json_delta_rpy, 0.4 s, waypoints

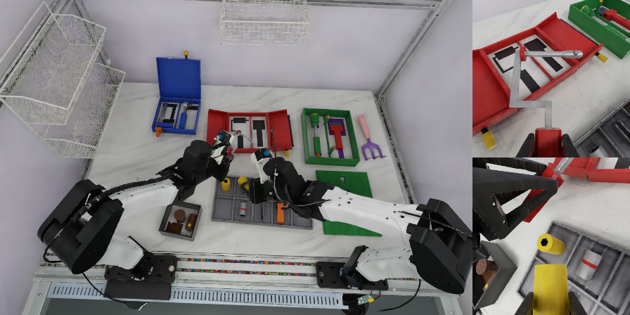R 229 7 112, 40 62 -68, 43 -78 -46, 27. L 328 70 117, 68 -52 -52, -59 -81 3, 22. Camera -110 45 853, 51 0 -86, 3 -100 2

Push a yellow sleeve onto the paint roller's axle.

{"right": {"position": {"x": 14.5, "y": -27.4, "z": 16.7}, "rotation": {"roll": 8.7, "pitch": 2.6, "yaw": 14.1}, "grip": 0.00}, "left": {"position": {"x": -46.9, "y": 20.5, "z": -6.3}, "rotation": {"roll": -1.4, "pitch": -4.9, "yaw": -8.2}, "grip": 0.00}}
